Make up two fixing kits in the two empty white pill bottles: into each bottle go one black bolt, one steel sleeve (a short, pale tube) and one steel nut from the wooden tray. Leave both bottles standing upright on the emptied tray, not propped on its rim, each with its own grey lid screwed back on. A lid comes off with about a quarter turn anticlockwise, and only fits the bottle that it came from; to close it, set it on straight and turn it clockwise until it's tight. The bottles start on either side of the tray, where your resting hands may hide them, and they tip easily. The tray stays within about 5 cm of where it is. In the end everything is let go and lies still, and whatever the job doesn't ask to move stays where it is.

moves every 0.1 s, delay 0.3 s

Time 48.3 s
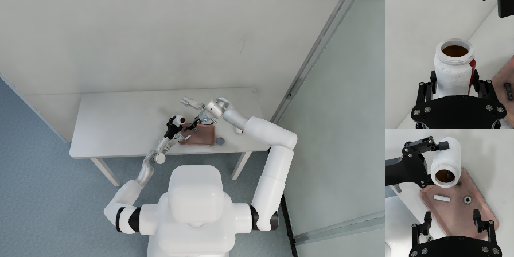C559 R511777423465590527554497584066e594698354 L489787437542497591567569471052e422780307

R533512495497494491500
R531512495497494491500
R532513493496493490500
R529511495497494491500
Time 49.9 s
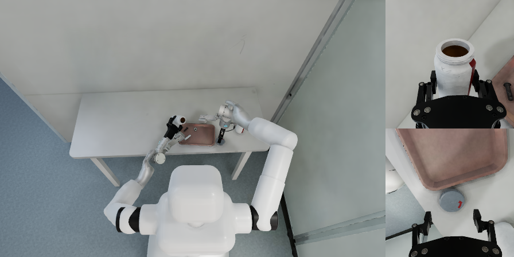C559 R551801415499600503532498595066e593699354 L489787437542497591567569471052e422780307

R500507500499501500500
R501507500
R501507499499501500500
R501507500
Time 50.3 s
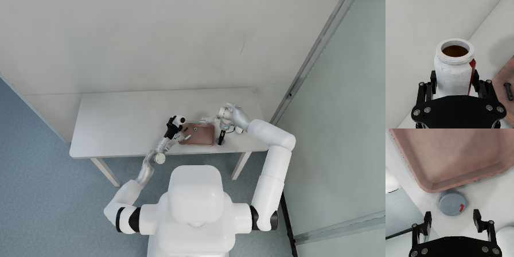C559 R552805415499600501533499594066e594703355 L489787437542497591567569471052e422780307

R501505501
R500503500
hold
hold
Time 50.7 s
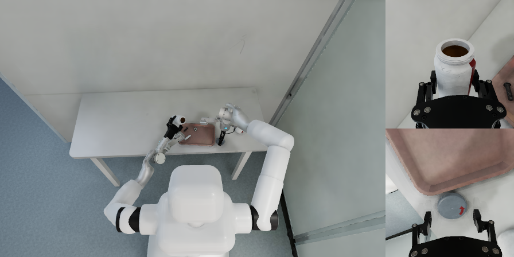C559 R553808415499600500534500594066e593705356 L489787437542497591567569471052e422780307

hold
R500504500
R499509499
R498511499
R498511499
R498506500
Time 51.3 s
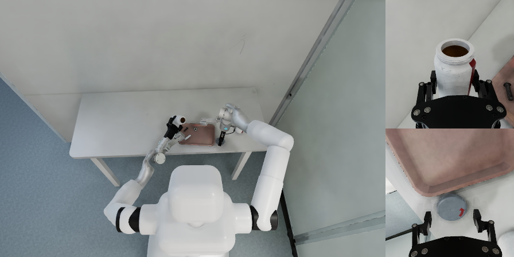C559 R553810415500600500534500594066e593706356 L489787437542497591567569471052e422780307

R498501500
R498499501500500500460
R498499500500500500460
R499499500500500500460
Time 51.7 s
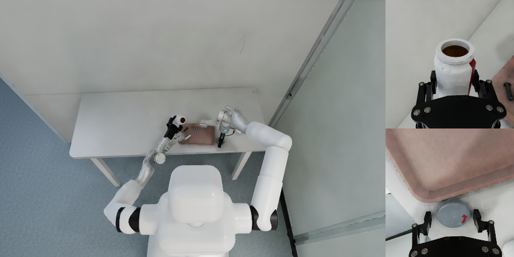C559 R553813414500600500534500594066e592708356 L489787437542497591567569471052e422780307

R500500500500500500460
R499500500500500500460e503505499
R499500500500500500460e503505499
R497486499
